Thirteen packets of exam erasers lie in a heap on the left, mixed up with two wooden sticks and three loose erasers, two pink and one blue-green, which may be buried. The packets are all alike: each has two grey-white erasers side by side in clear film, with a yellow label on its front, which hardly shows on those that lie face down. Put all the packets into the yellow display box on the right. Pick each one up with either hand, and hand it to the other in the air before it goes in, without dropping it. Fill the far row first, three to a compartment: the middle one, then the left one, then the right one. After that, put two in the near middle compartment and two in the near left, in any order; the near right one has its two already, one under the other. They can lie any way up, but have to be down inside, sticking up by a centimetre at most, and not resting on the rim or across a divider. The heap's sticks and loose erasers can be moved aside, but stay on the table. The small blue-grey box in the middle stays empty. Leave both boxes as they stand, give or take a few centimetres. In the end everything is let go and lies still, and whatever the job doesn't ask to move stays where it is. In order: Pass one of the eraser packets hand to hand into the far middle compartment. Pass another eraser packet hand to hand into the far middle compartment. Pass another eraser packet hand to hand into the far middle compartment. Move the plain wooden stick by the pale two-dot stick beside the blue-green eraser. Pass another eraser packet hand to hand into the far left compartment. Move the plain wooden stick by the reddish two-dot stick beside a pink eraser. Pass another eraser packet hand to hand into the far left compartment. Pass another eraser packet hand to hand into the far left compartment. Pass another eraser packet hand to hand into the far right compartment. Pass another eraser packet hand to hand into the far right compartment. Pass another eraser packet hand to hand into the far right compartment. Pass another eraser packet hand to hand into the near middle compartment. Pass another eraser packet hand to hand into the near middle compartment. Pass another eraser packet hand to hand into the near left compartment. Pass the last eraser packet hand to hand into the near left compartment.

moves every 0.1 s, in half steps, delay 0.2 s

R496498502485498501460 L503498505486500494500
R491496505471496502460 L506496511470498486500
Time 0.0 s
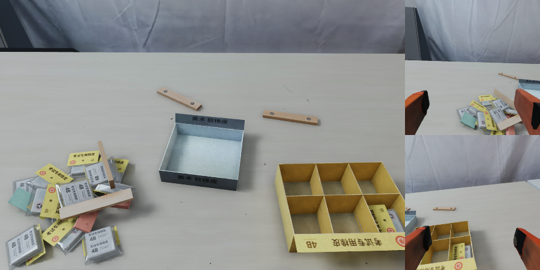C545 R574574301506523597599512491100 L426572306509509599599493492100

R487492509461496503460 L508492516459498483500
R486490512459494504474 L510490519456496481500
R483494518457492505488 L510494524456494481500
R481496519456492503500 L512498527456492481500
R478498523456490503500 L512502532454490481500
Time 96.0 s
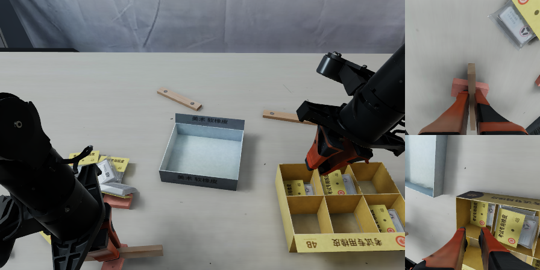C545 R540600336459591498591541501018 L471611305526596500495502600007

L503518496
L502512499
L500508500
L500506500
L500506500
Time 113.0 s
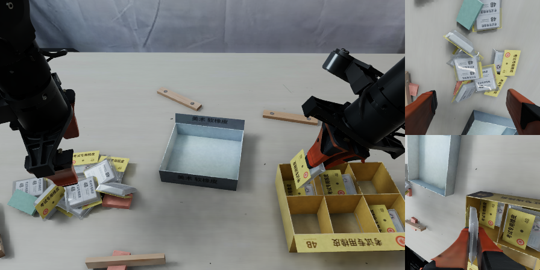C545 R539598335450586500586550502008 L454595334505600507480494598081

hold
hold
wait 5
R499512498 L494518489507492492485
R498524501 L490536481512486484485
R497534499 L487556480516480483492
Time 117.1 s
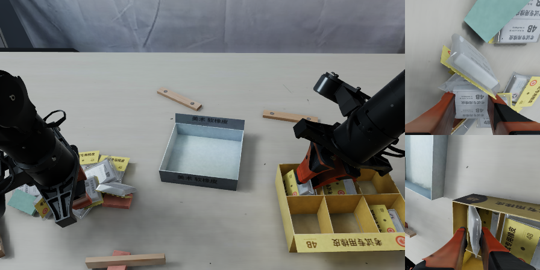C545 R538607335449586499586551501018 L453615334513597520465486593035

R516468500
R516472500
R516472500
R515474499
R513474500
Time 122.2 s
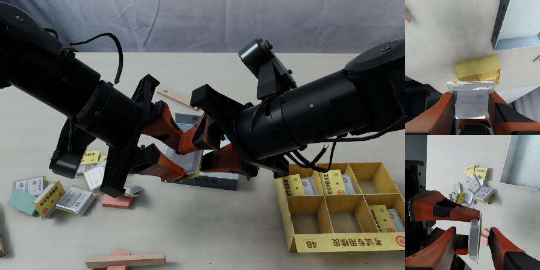C545 R496583327424562520563577504039 L495585324570572499515486598036

hold
hold
hold
hold
R500502500500500500461 L496500500
R500502500500500500461 L489498501
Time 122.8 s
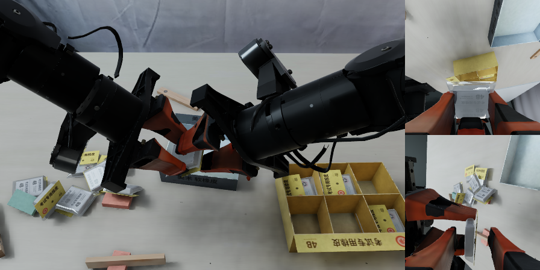C545 R496583327424562520563577504039 L495583324570572500515484598036

R500500500500500500476 L489498501
R502504499499500498490 L493500499
R503504501499500498492 L493500499
R503504501501500497492 L493500499
R503504501501500497492 L493500499
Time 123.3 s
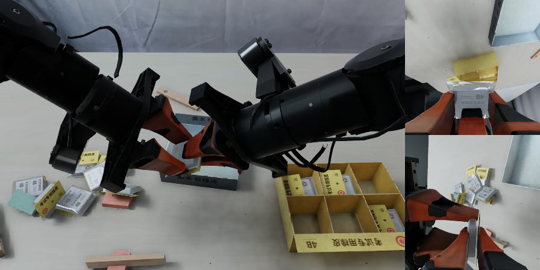C545 R495583326423561520563578504009 L495583324570572500516484598036

R503504501 L493500499
L493500499
L496500500
R502504499 L496502500
R502504499
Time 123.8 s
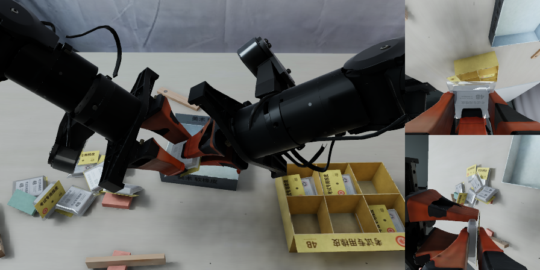C545 R495582326423561519563578503009 L495583324570571500516485598036

R502504499
R503504501
R503504501
R503502501
R503504501
R503502501 L496502502500500500540
R503504501 L496502502500500500540
R517496498 L467506506501500506539
R524482494496504505492 L445510507500502513519
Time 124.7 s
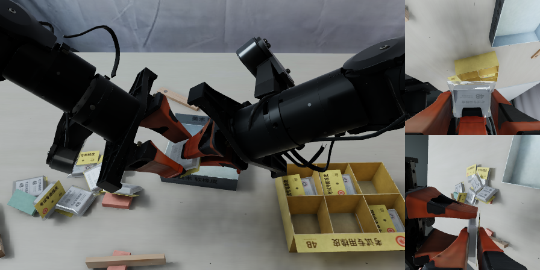C545 R495583327424562520564577505009 L494583324570571500516485598052

R522478491494502506492 L441510504499502514500
R537476489493498504491 L434514503501504524500
R554478491491496500491 L429514506502506533500
R550482492489496501491 L441510509502504529500
R550492496488496499491 L438512510503502530500
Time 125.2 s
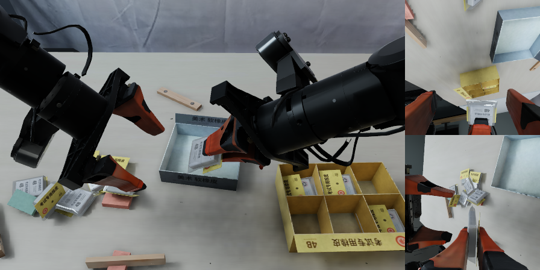C545 R503582328426564521566574507009 L482585325562578499520486597081

R555496500489494497491 L430516510504502534500
R547496502492494498491 L439514510505502531500
R549504508489494497491 L433514511506502533500
R554514512488494495491 L430516512508502536500
R544514511489494497491 L441514513507500530500
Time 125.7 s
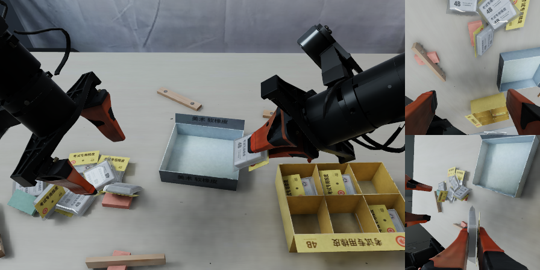C545 R516582329429569517570571507010 L467589325543590498527489596081

R545520512488494495491 L441516513510500531500
R546526514486494496491 L440518514513500534500
R538522512487496498491 L452516512511500530500
R532524510486496496491 L459516513513498529500
R525524509485496497491 L470516511514498526500
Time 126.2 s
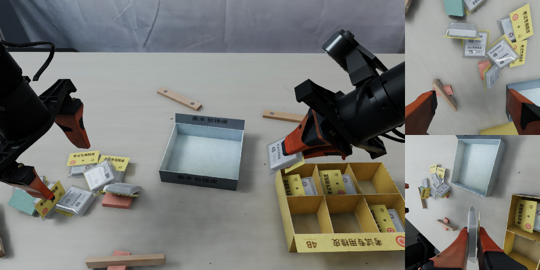C545 R529588332434574511575566507010 L453593326521598501532492595081

R524524510485496497491 L477514512513500525500
R517518507486498499491 L484512513512500518500
R509514504488500499491 L492510511511502517500
R501512502488500499491 L498510510512502514500
R498512501487500500491 L503508510512500514500
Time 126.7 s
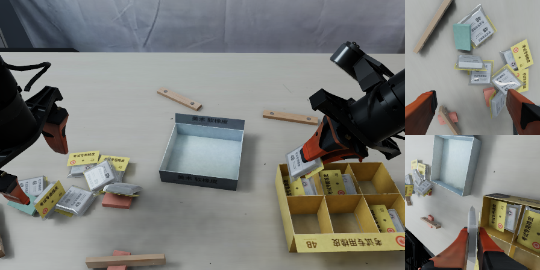C545 R536594335439579504579561506010 L445596326503600507533493594081

R498510501488502502491 L506506511511500512500
R497508499488502502491 L506506511511500512500
R496508500488502502491 L505506509510502510500
R496508500488502502491 L506506508510502510500
R495502498490504503491 L509504509508502507500
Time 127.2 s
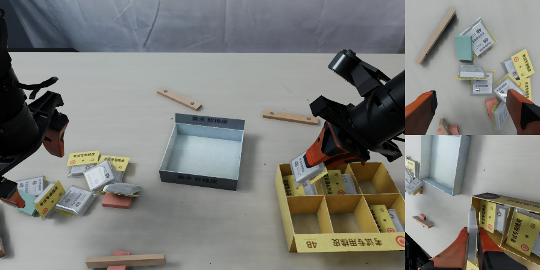C545 R538598335441581500581559505010 L442598327493599511534492594081

R492498498491504505491 L512502510507500501500
R489494497491504505491 L514500509
R489494497491504505491 L514500509
R489494497492504506491 L514500509
R489492497494504506491 L513500507
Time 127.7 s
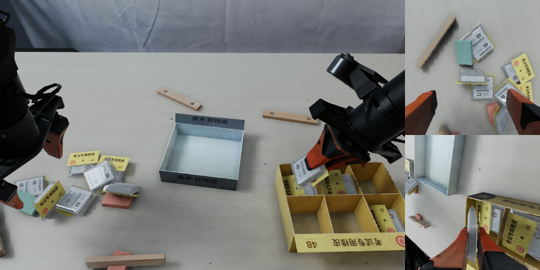C545 R539600336442582498582558505010 L442598327489598513535491593081

R490494498494504506491 L509500504
R491494500496504505491 L504502503
R494496501
R496498500
hold
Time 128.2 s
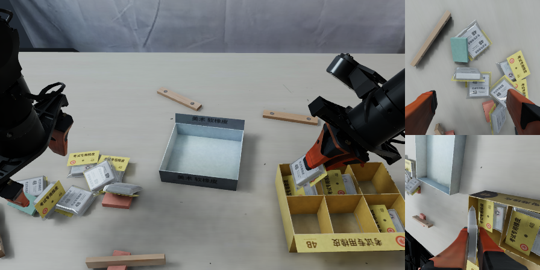C545 R538599335441581497581559501010 L443598328490598515535489593081

hold
hold
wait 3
R500504500 L507502510495514498476
R498508501 L515502519489528497476
R498512501 L520504530487540493488
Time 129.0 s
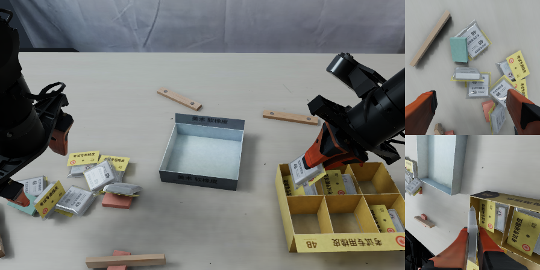C545 R538599335440580497580560501010 L443598328490598516536489593075

R500516500 L521506532485542490500
R500518500 L520510533486542487500
R500520500 L520510533488544486500
R500520500 L519514531490544485500
R500520500 L520516530492544486500
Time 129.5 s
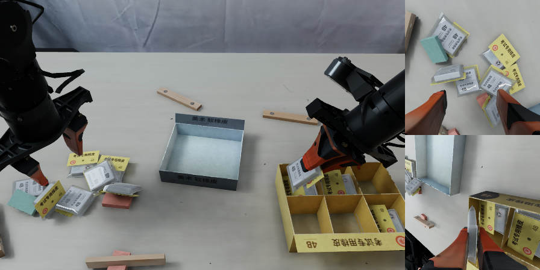C545 R537601335440580496580560500010 L448600334499600510559493581058

R500518500 L519518528496542484500
R500518500 L519520526498542483500
R498518501 L518522525499542480500
R497518499 L517524523503542480500
R497516499 L517530518504534482500
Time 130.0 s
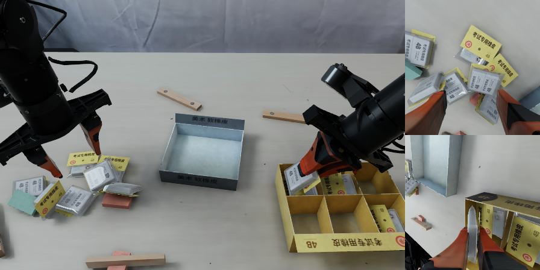C545 R537603335440580496580560500010 L451604339510599504578489562058

R497514499 L515532515504526486500
R498512501 L512530514504516491500
R500510500 L508526507502508495500
R500510500 L505522504
R500510500 L505520504
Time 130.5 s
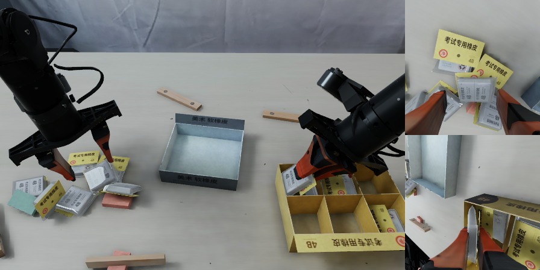C545 R535605335440580496580560500010 L454611342522598501589480542058

R499510498 L505520504
R501508497 L505518504
R502508499 L505518502
R502508499 L505514502
R502508499 L504510500
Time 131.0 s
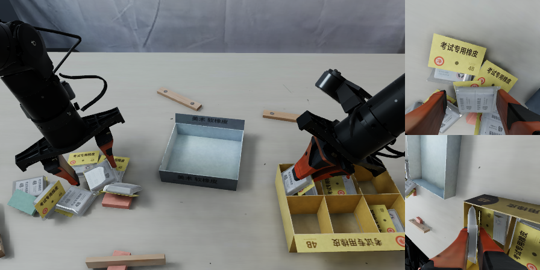C545 R535606335440580496580560500010 L454615343522598501588480542058

R502506499 L504504500
L504502500
L504502500
L504502500
hold
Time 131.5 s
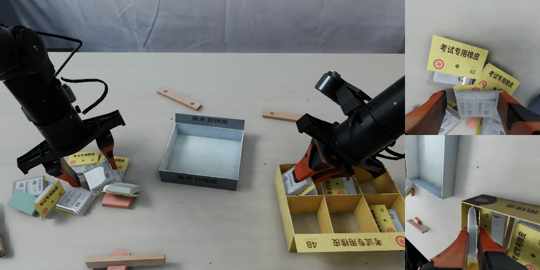C545 R535606335440580497580560501010 L454616343522598501588479542058

hold
R500498500500500500514 L505498502500502500460
R500498500502500499509 L510498502500500500460
R509488500500500500505 L508498502500500500460
R518476500 L505498502500500500460
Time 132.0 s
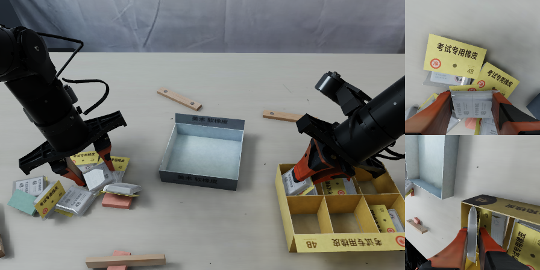C545 R535607335440580497580560501016 L455616343523597501588479542042

R523464501 L502498504500500500460
R526458502 L502498504500500500460
R523458501 L502498504
R521464500 L502496504
R518470500
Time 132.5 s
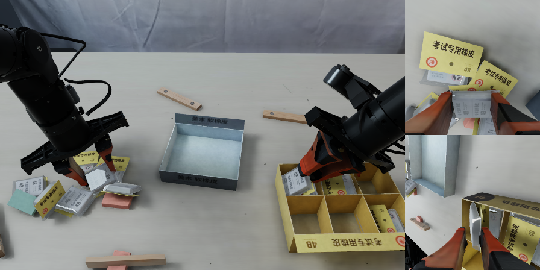C545 R538603335440580497580560500018 L456616343523597501589479541041

R518472500
R517474498
R516474500
R516474500
R512478501
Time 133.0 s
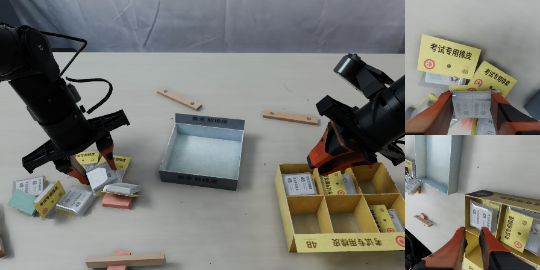C545 R540599335440580497580560500018 L456616343523597501589479541041

R509484500
R509488500
R509488500
R507488501
R507488501
R504490500
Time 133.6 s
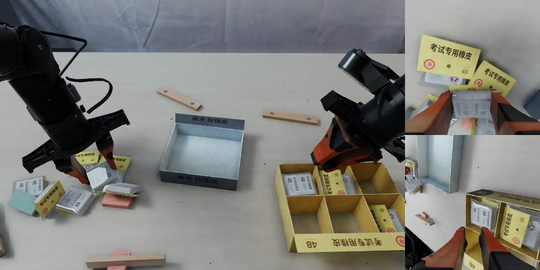C545 R541597335440580497580560500018 L456616343523597501589479541041

R504494498
hold
hold
hold
hold
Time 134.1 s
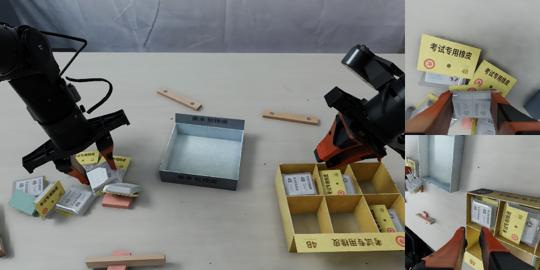C545 R542596335440580497580560501018 L456616343523597501589479541041

R480498497504500503522 L503470496498494496490
R460496494507500505522 L507442492495490491490
R460496492507500505510 L508442494495490491490
R449498493511502508500 L513444491490482485490
R442498492512504510500 L520448487484472479490
R434496492513504511500 L525450480480466475490
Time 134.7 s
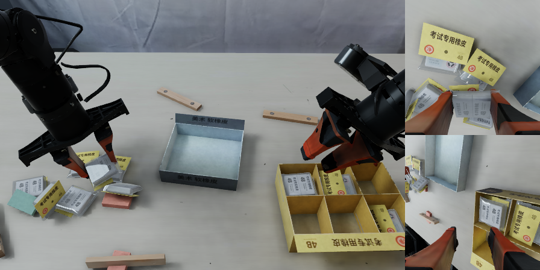C545 R538595334439579498579561502039 L458610342525597499587478545041

R430496492513504511500 L533452476478464471490
R430494492513506511500 L539456475478464471490
R432494491510506510500 L542460473477464469490
R433494493510506510500 L544468468475464470490
R434494492510506510500 L547472464474466468490
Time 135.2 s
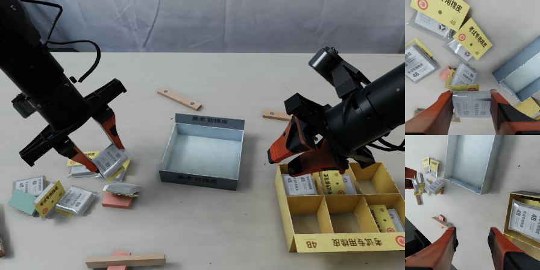C545 R525593331433574505574567505039 L465600338541591494570472565041

R434492490509508509500 L549474465472466469490
R434490490507508510500 L549474465472466469490
R436486491507508510500 L550476467472468469490
R436486491506510511500 L553476467474468468490
R439482492506510511500 L551476473474468468490
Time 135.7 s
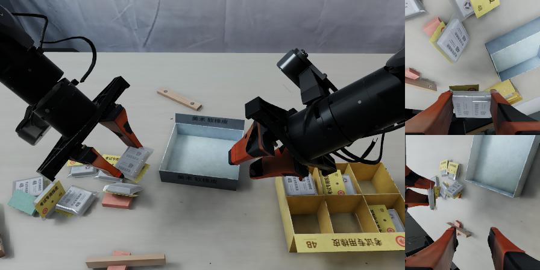C545 R511591329429569511570571507039 L475595331560579490548475584041

R441478491505510509500 L551476477474468468490
R449474493503510510500 L551472482476472472490
R458474493502510508500 L547472486481476476490
R467476497501510506500 L538474491486482482490
R480486501499508503500 L530478493492488489490
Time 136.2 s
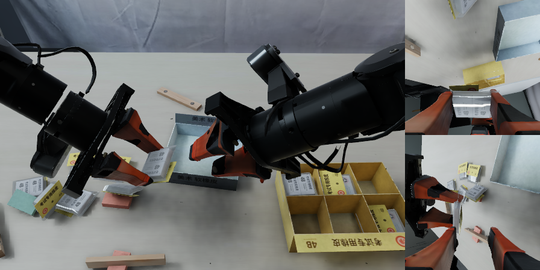C545 R499586327424563517565576506039 L485590326576564491525484595041

R490494503 L524480494496492493490
R496498505 L520484494498494496490
R497498506 L518486495
R498498505 L516486496
R497498504 L514486497
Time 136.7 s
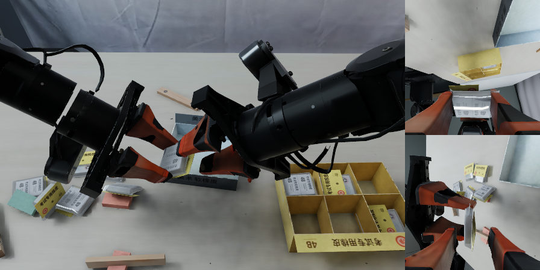C545 R496584326424562518563577503039 L491586325580559492519487597041

R497500504 L515484499
L512486501
L509488504
L506490506
L504492507
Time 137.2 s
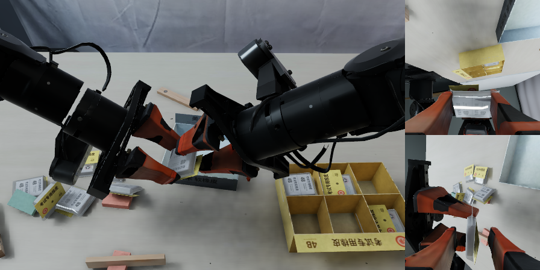C545 R496583326424562520564577503039 L493585323580560491519488597041

L503492505
L503492505
L503492505
L501496502
hold
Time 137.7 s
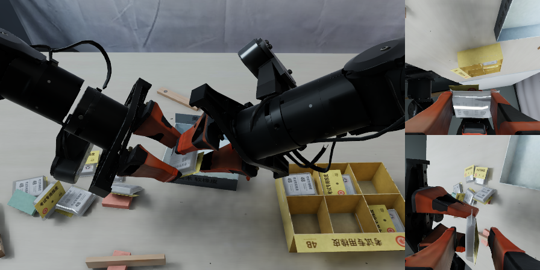C545 R495583327424562520564577503039 L494584324580559493518488598041

hold
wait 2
L502500499499500489490
L504498498498500479490
L509494495498500474490
L511494492496498475490
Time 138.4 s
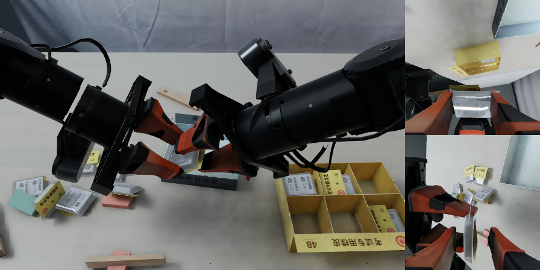C545 R495583327424562520564577503039 L494583324582557494517486598041

L508498494494500485490
L502504495495500491490
L497508495
L495508496
L495508496
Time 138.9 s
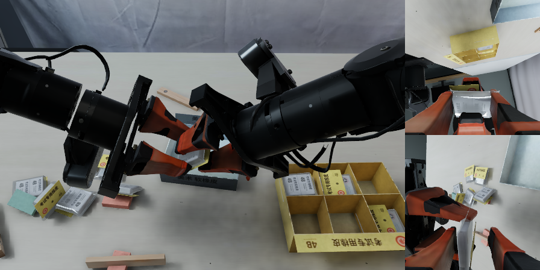C545 R495583327424562520564577503039 L497581324588547495514484598041

L495508496
L497508495
L498506496
hold
hold
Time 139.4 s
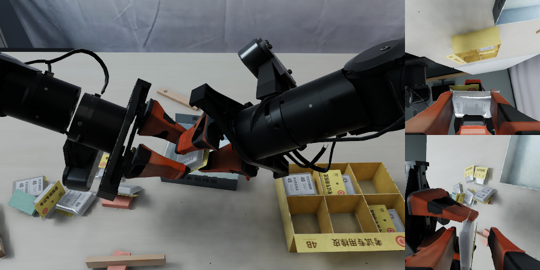C545 R495583327424562520564577503039 L496582323589546494514486598041

hold
R500500500500500500460
R500500500500500500460
R500500500500500500476
R504504500500500500488
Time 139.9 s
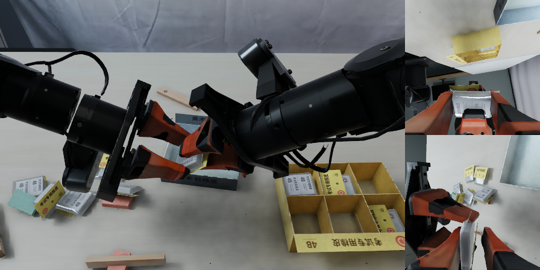C545 R495583327424562520564577504019 L496582323589546494514486598041

R504504500500500500489
R504504500500500500489
R504504500
R504502500
R503502501
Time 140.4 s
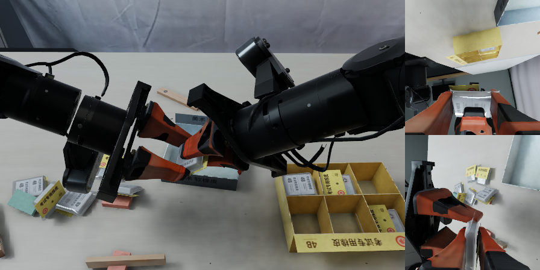C545 R495583326424561520563577505012 L496582323589546494514486598041

R503502501
R503502501
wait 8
L498500501500500500540
L496500502500500500540
R526490498 L477506508502498504535
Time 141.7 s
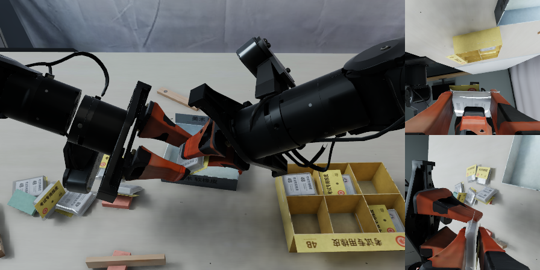C545 R495583326423561520563577505011 L496582323589546494514486598044

R543474491 L460510510504494507515
R555472489511490492490 L454512511501496515500
R556474486518480483490 L456516507498500522500
R552482486525474475490 L461516507494502528500
R548488488530470471490 L461514512495500530500
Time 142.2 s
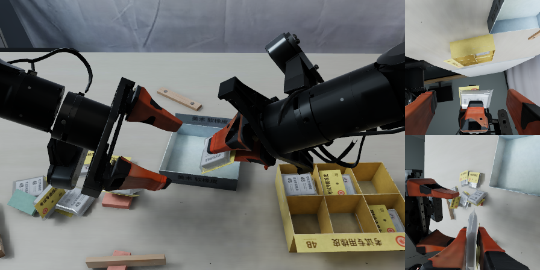C545 R504582328426563522565576503011 L490583325587549497511486598081

R546488493531468470490 L461512516495498530500
R546488498533466469490 L460514519497496529500
R547490500532466467490 L459516522497496529500
R548490501534464466490 L458516523500494530500
R551492502532464467490 L457516525500494530500
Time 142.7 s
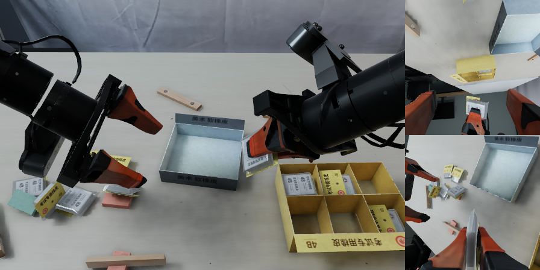C545 R516582328436574522577559525011 L483585327577563494514492599081

R553494506532464467490 L458516527500494530500
R553496506530464466490 L458516527502492529500
R554498508530464466490 L458518527503492530500
R554498508530464466490 L459520529503492530500
R555500509530464466490 L458518531503492530500
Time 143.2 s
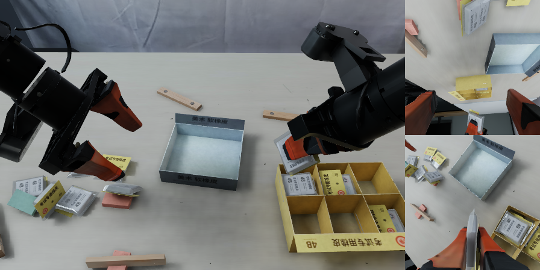C545 R528584329449583524580535549011 L475588331564576495513496599081

R553502510527462465490 L461520532502490529500
R553504510526462464490 L462522531502490529500
R553506510526462464490 L464524530502490529500
R552508513526462464490 L466524529502490529500
R550508514526464464490 L469524528502492529500
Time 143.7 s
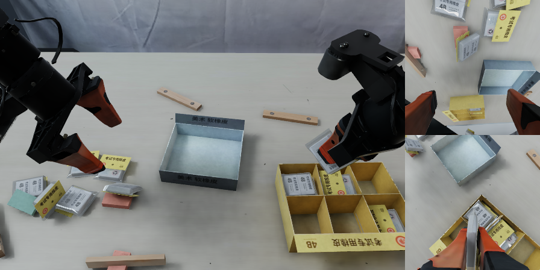C545 R540586331462589526571510569011 L466590336549587498508497600081

R549508515524464465490 L473522526502492529500
R546508514523464463490 L476522527502492529500
R544510515523462463490 L477520526502492529500
R542510514521462462490 L481520524502492529500
R538510516521462462490 L482520521499490528500
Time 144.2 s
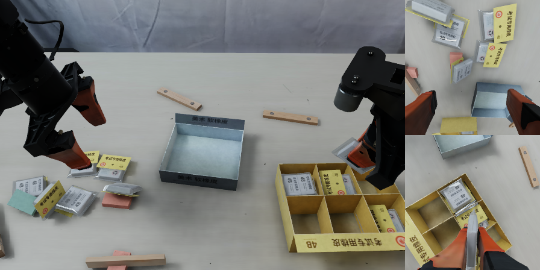C545 R551590332477592530553486583011 L460594340533595500502499600081

R535510515519462463490 L485518519499490528500
R530510514517464464490 L488516516500490525500
R517506511513472473490 L491514509499494519500
R510506510512474476490 L495512507499494519500
R506506511512472476491 L497512506499494519500
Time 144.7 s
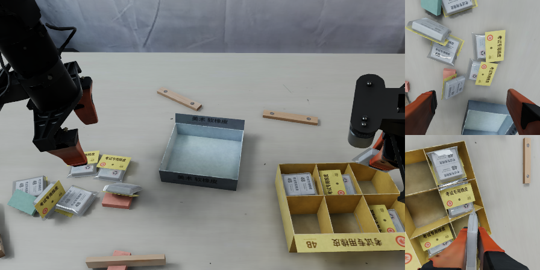C545 R559593334491593536529468590010 L456596343516599501496500600081

R506506511510472476491 L497512506500494518500
R503508510509472475491 L498512505500494518500
R500508509507474476491 L498512505502494517500
R500510509508476477491 L501510506502494517500
R498506508507480483491 L501510506501496515500
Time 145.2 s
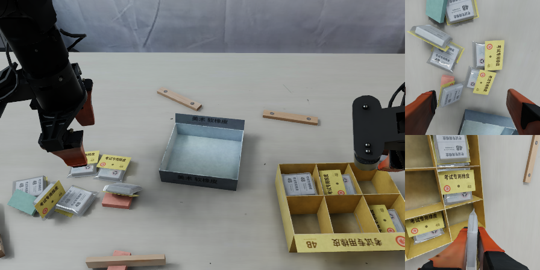C545 R562596334499592539511461591010 L455598344506600501490500600081

R493502508506486490491 L501508506501498511500
R490498507506490494491 L502506504
R490496507505494497491 L502506504
R490494507504494498491 L502506504
R490494507504494498491 L504506503
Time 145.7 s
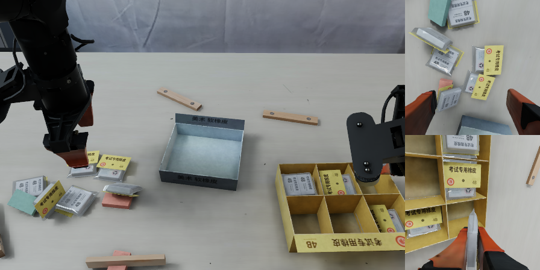C545 R563598334503591541500459591010 L455598344500600501487499599081

R490494507504494498491 L504504503
R492494506 L502502504
R496496505 L502500504
R500496504
R500496504
